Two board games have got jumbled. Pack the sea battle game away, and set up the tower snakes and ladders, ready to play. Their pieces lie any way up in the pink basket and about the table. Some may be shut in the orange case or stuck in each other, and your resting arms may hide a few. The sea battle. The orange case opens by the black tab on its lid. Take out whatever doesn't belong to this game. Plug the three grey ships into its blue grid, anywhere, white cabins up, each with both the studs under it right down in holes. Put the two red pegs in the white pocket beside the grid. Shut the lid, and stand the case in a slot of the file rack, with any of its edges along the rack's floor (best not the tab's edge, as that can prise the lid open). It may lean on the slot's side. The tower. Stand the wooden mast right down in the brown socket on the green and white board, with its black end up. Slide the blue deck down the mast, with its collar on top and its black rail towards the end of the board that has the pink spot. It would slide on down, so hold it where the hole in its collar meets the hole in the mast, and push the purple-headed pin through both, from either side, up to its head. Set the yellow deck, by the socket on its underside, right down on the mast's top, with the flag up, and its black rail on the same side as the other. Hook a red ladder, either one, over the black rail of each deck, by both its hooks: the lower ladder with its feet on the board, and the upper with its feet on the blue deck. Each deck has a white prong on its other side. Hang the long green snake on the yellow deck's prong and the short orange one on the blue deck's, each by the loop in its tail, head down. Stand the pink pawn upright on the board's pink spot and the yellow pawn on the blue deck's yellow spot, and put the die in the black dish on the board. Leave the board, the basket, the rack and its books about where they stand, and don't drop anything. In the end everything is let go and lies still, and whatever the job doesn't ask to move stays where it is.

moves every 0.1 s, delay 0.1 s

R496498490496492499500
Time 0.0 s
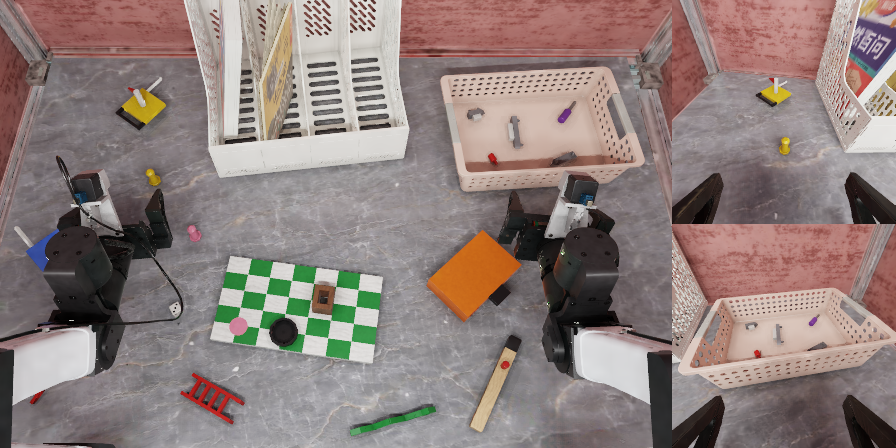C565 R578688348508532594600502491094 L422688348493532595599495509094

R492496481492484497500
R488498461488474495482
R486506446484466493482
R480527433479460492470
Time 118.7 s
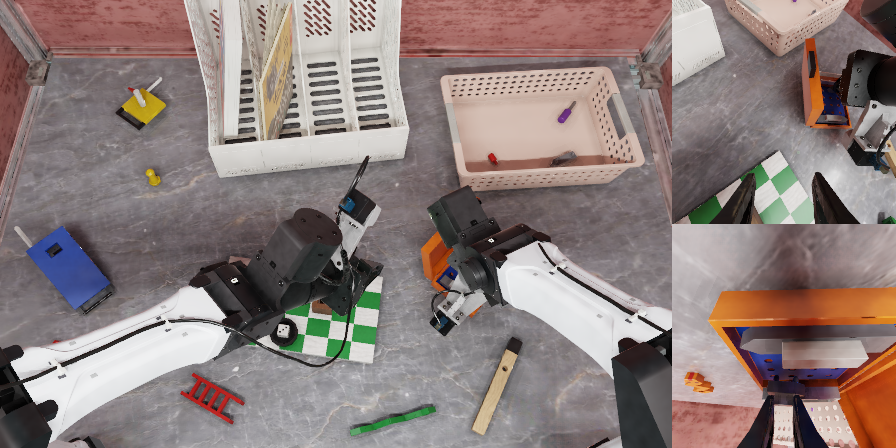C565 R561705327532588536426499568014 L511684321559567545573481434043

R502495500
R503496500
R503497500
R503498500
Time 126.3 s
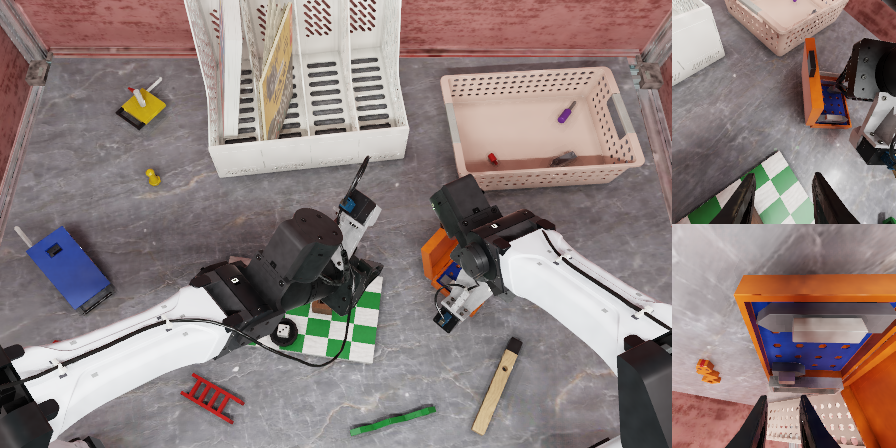C565 R562698329535588532429502570024 L511684321559567545573481434043

R532420524521524491500
R538417523523527490500
R543414519526532491500
R544411516528534493500
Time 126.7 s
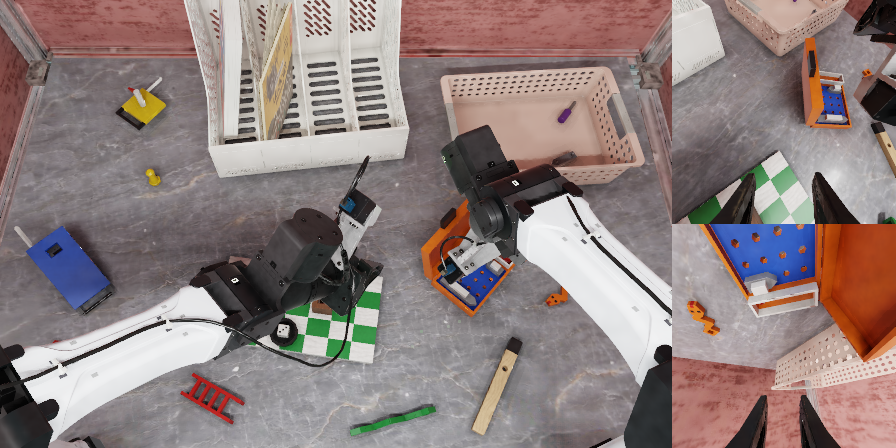C565 R569677338546580539447490584024 L511684321559567545573481434043

R545414511530537496500
R545419507531539498500
R543428502532539501500
R540434500533539503500
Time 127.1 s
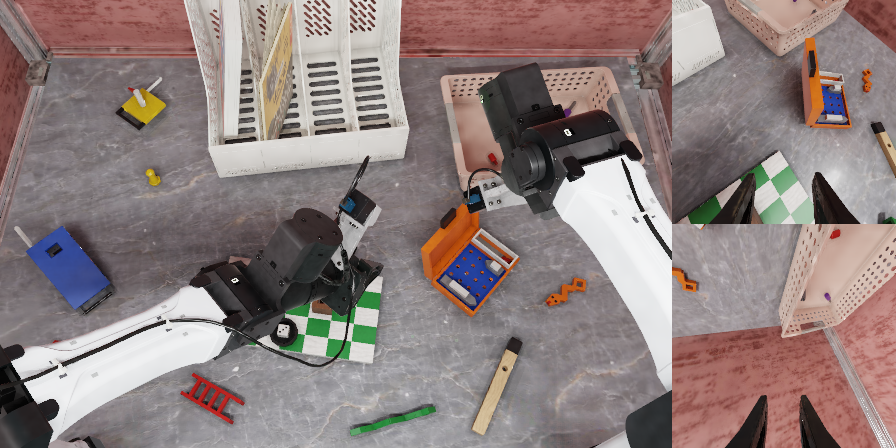C565 R580655344558570541480464591024 L511684321559567545573481434043

R536441498534539505500
R533445499535538507500
R530453499536538509500
R528457499537537510500
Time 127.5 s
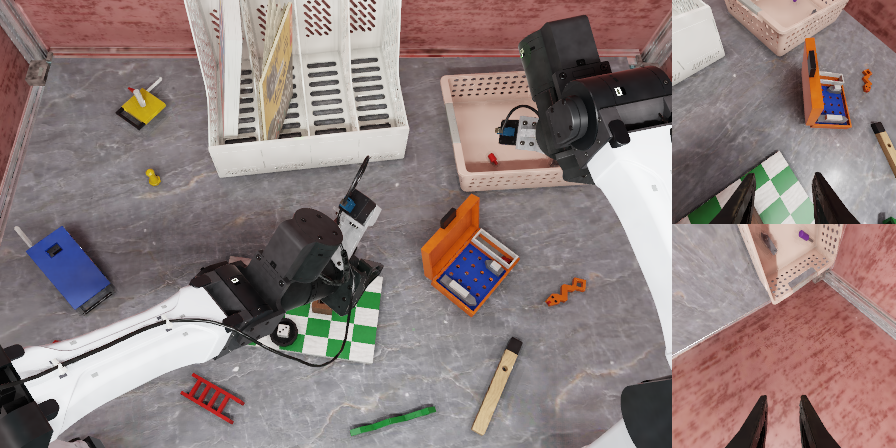C565 R589643345565566537516440578024 L511684321559567545573481434043

R525464500537537512505
R522469502537537513505
R520475505537537514500
R518481507537536516500
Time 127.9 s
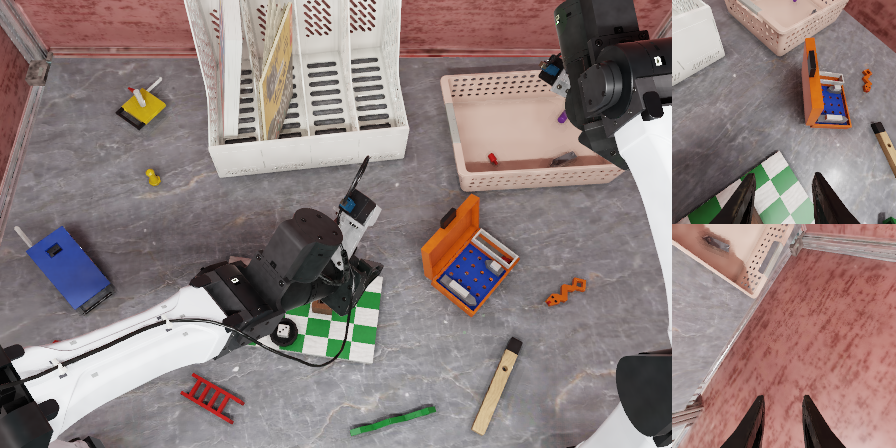C565 R595638348568565533549426546029 L511684321559567545573481434043

R515488510537536518500
R512493512537536519500
R510499516537536521500
R508504519536536522500
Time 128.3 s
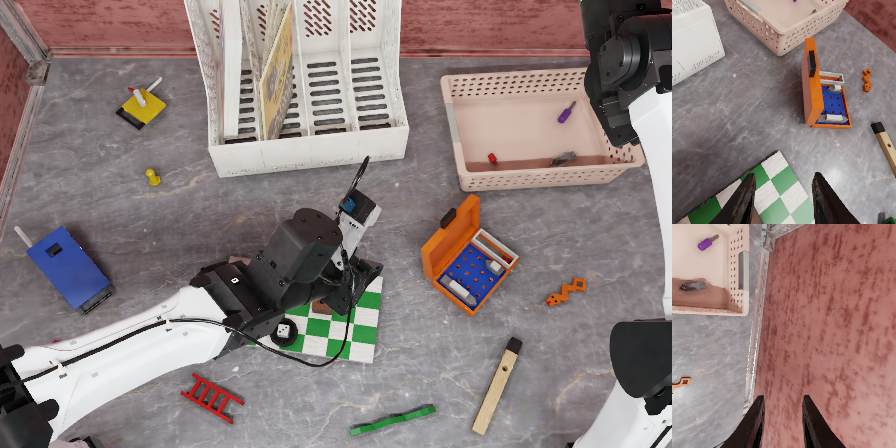C565 R599640352566569529572430503029 L511684321559567545573481434043

R506510522534537523500
R505514526534538523500
R503523528531538524500
R502529528529539525500
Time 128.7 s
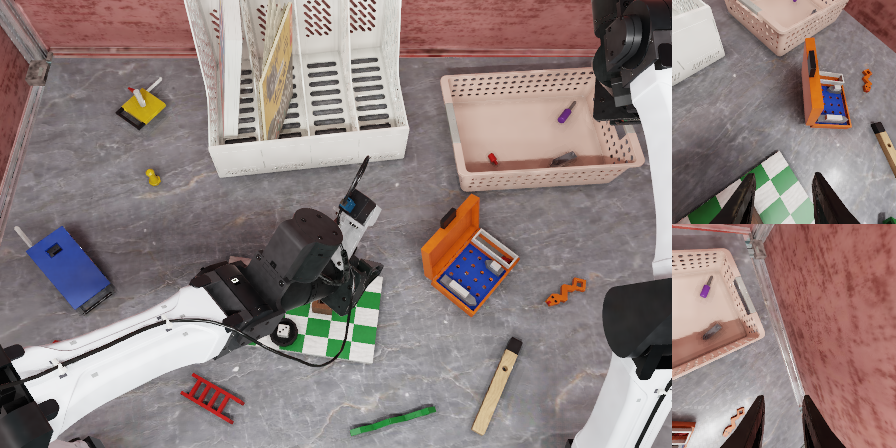C565 R601651359558578525579453462029 L511684321559567545573481434043

R500535532528540526500
R499540534527540526500
R497547535524540526500
R496552535521539525500
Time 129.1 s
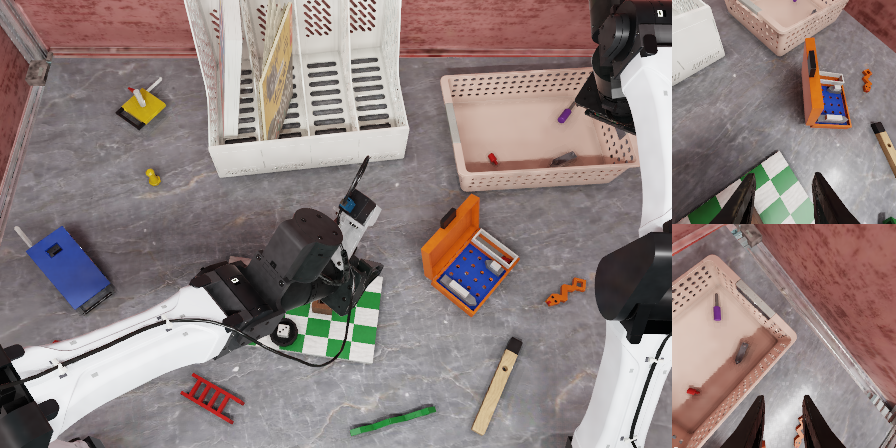C565 R601669367544588518567482428029 L511684321559567545573481434043

R496550533517536523500
R495546530515533520500
R495535526513528516500
R495528522511524513500
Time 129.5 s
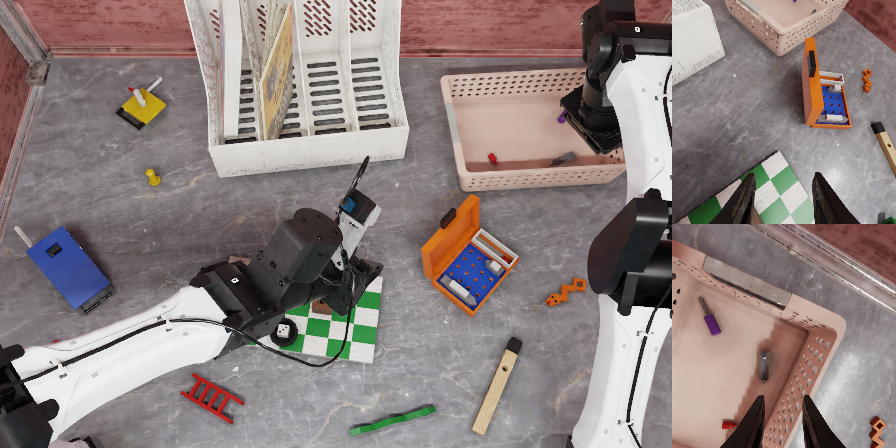C565 R600692373527596511541499409029 L511684321559567545573481434043

R496526519509521511500
R498527518507519509500
R500514515506514505500
R502500513506509501500
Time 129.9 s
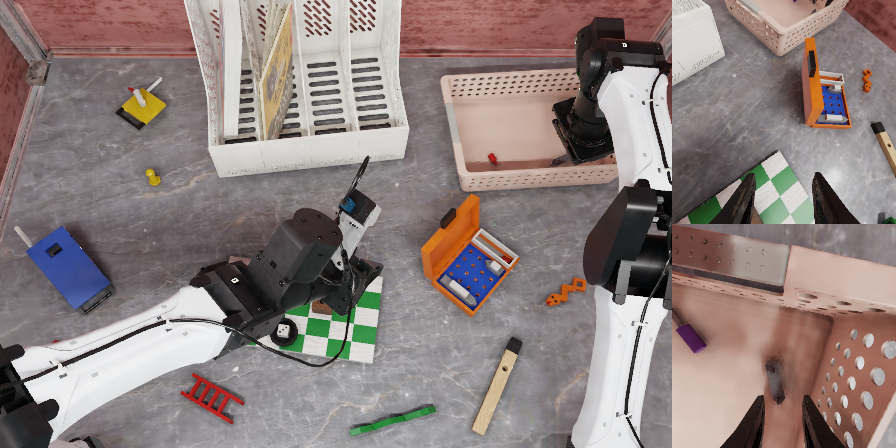C565 R598705375516598508524504403029 L511684321559567545573481434043

R503487511507505498500
R504481511507503497500
R505481510507502496500
R505481509506502496500
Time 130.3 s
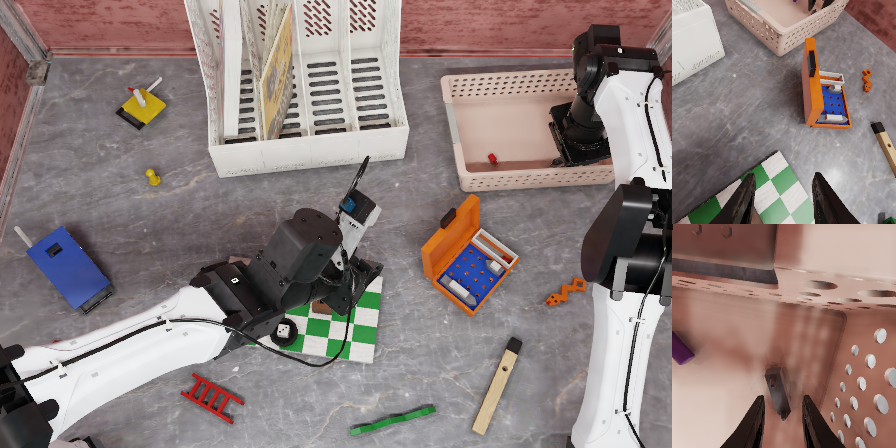C565 R597706376514599509521506402029 L511684321559567545573481434043

R505483508505502495500
R505484506504501496500
R504489502502501496500
R502494499
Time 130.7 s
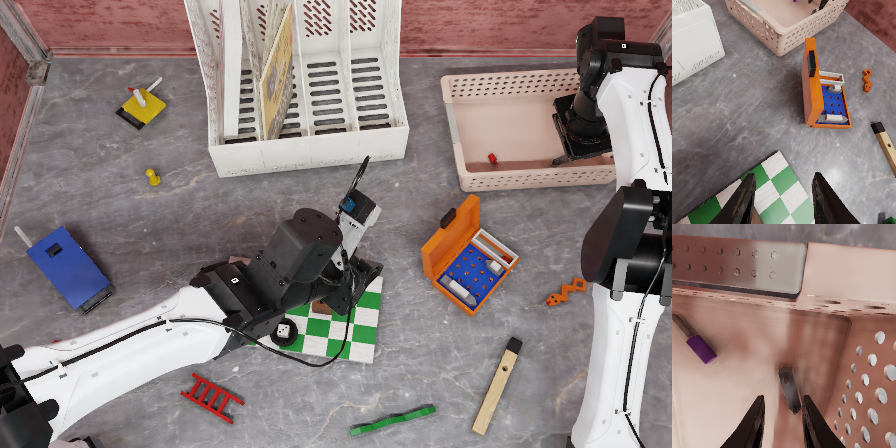C565 R599703379517598513519509402029 L511684321559567545573481434043

R501495499
R499495499
R499496499
R499497499
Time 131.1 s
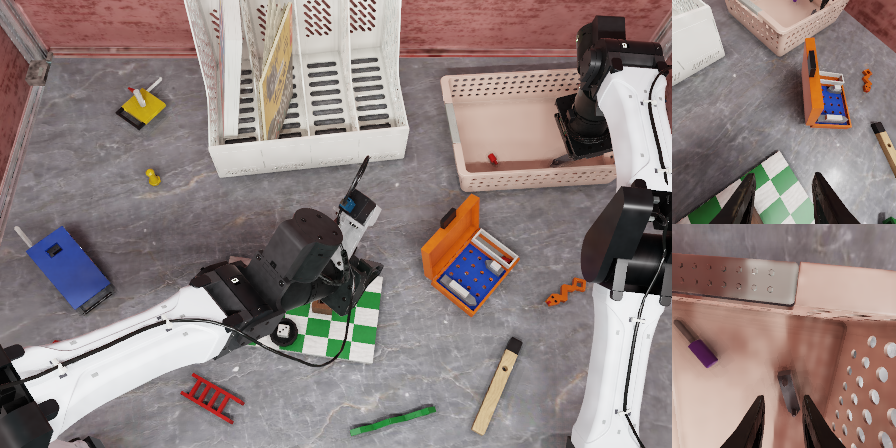C565 R599703378518598512519509402029 L511684321559567545573481434043

R499496499
R499497500
hold
hold
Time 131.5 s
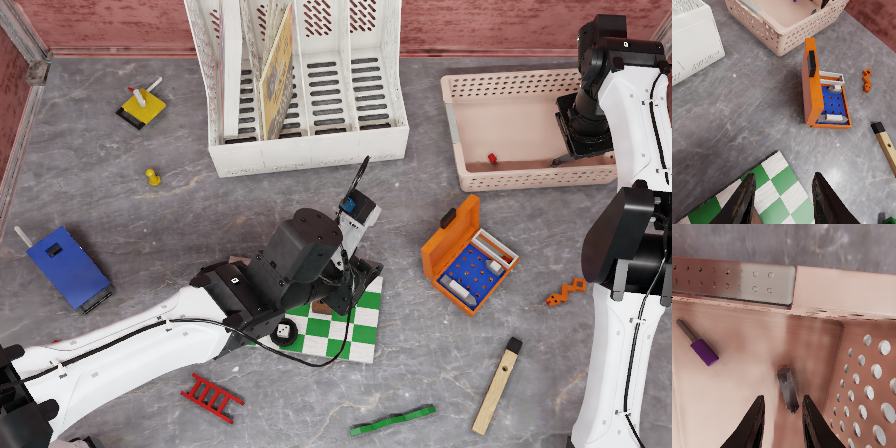C565 R599702378519597512519509402029 L511684321559567545573481434043

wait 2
R500506501
R501512501
R502518502498501500500
R502522502
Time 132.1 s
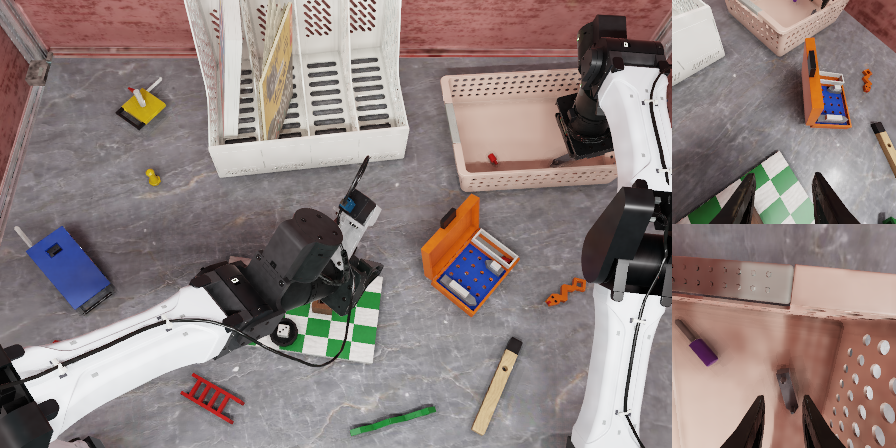C565 R599703378518598512519508402029 L511684321559567545573481434043

R501521503
R501527500497500501500
R501530499496500501500
R501531498495500501500
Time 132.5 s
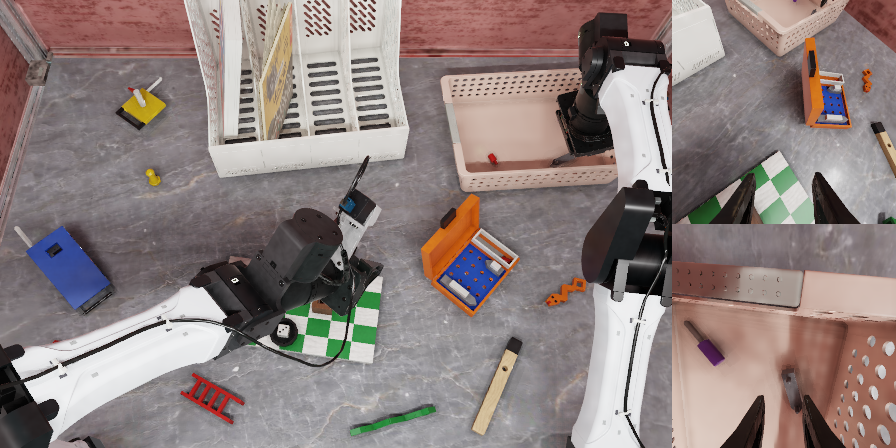C565 R599702379519597514519510402029 L511684321559567545573481434043

R501529498495500501500
R501529498495500501500
R501528498496500501500
R501526499496500501500
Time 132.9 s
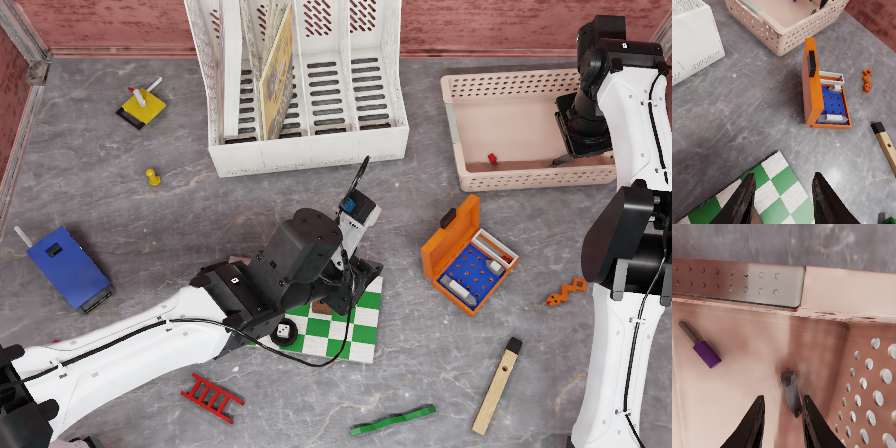C565 R599703379519597513519510402029 L511684321559567545573481434043

R501526498496500501500
R500523497496500501500
R500516498
R501507498
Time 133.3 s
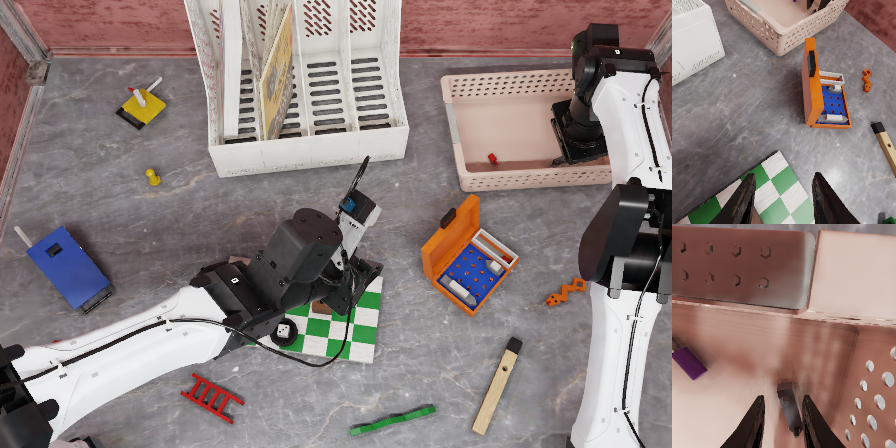C565 R599709379518598510519507402029 L511684321559567545573481434043

hold
hold
hold
R500498500
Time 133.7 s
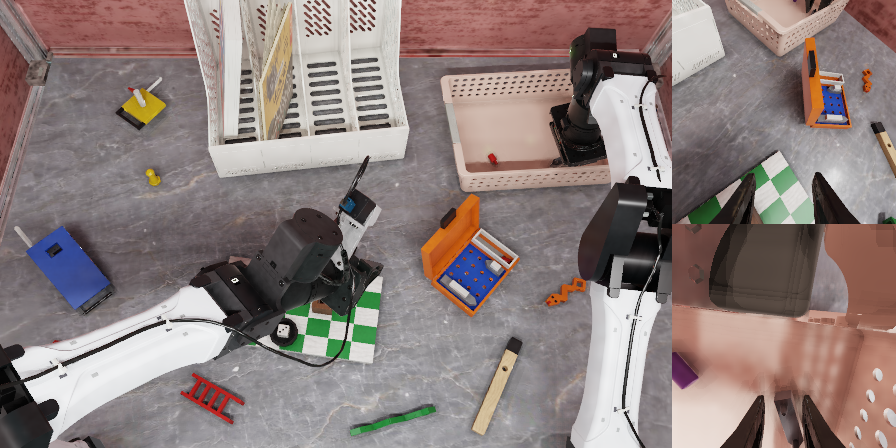C565 R600710379518598510518507402029 L511684321559567545573481434043

R499498500
R499498500
R499498500
R499498500
R499498500
hold
R500498500500500500492
R500498500500500500492
R500498500500500500495
hold
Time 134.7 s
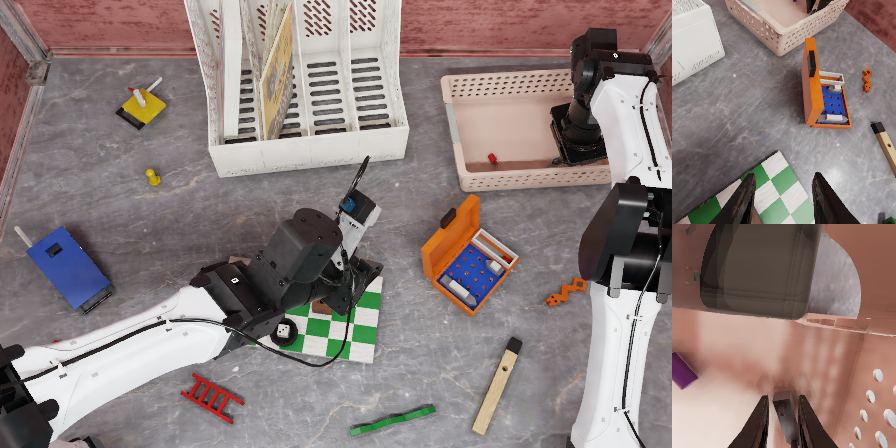C565 R600710379518598510518507402022 L511684321559567545573481434043

hold
R500498500
R500498501500500500495
R500498501501500500495
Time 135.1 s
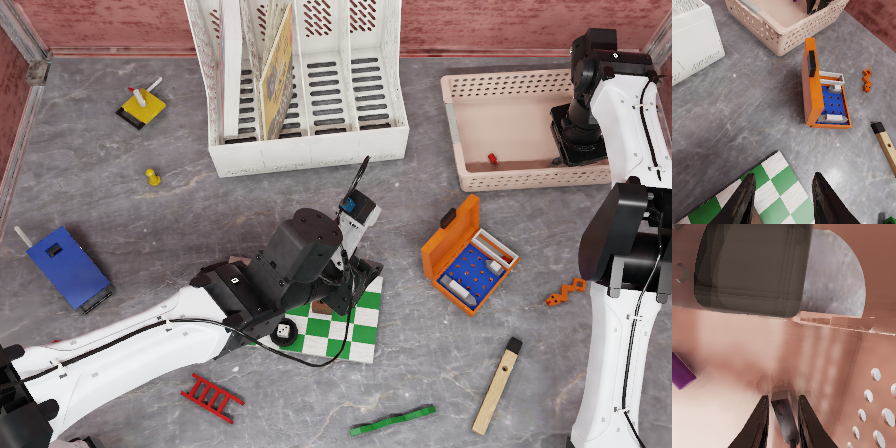C565 R600710379518598510518507402020 L511684321559567545573481434043

hold
hold
hold
hold
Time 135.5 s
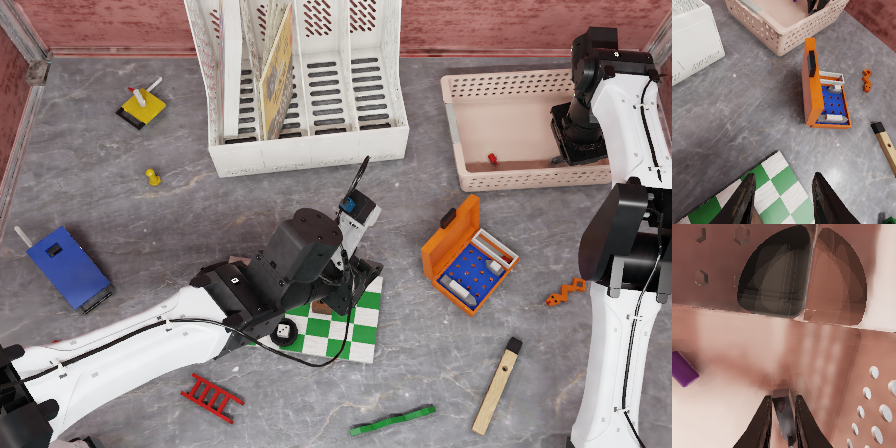C565 R600710379518598510518507402018 L511684321559567545573481434043

R500500501500500499495
R500498501501500499495
R500498501
R500498501
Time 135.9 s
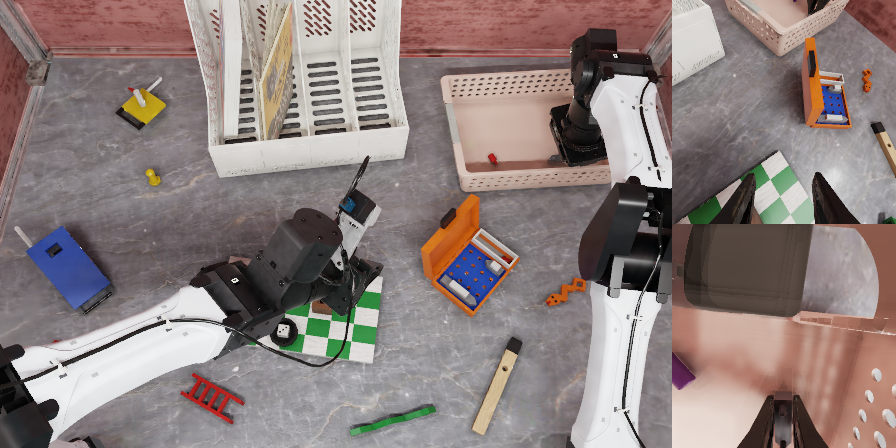C565 R600710379518598510518507402014 L511684321559567545573481434043

R500498501
R500498501
R500498500
R500498500
R500498500
hold
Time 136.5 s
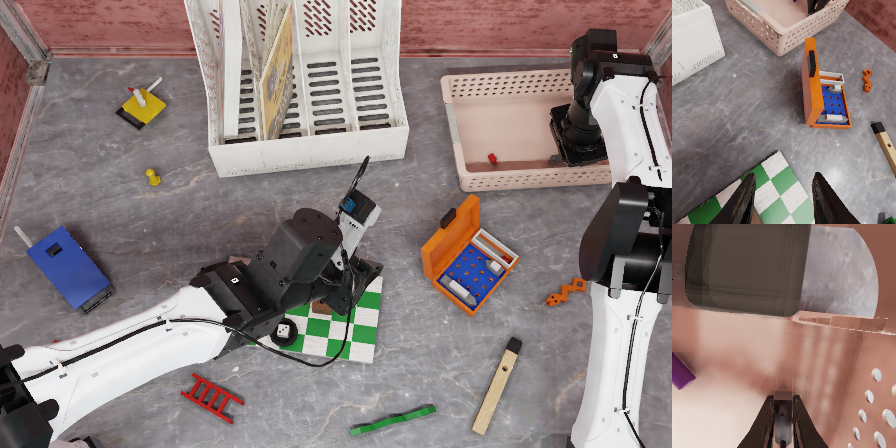C565 R600710379518598510518507402014 L511684321559567545573481434043

R501498500
R501498500500500500494
R501498500500500500494
R500498500500500500495
hold
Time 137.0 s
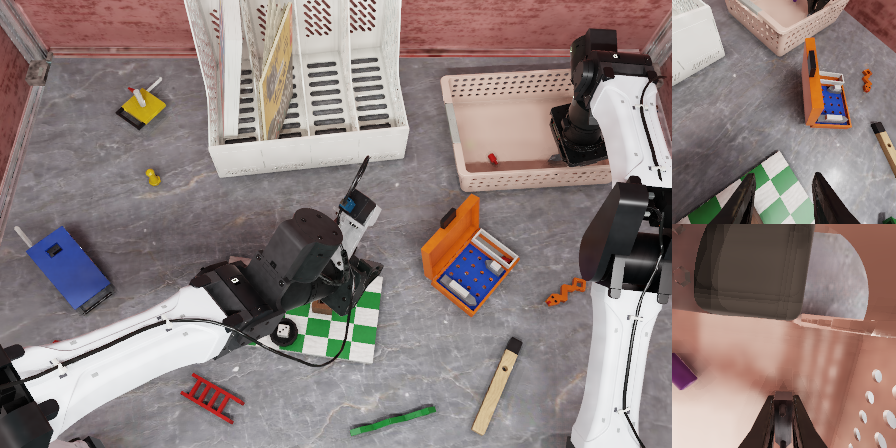C565 R600710379518598511518507402013 L511684321559567545573481434043

hold
R500498500500500500489
hold
hold
hold
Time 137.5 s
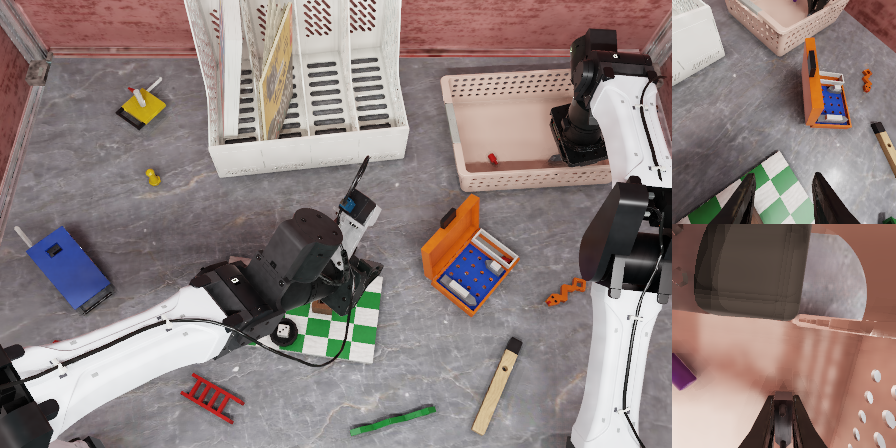C565 R600710379518598510518507402013 L511684321559567545573481434043

hold
hold
hold
hold
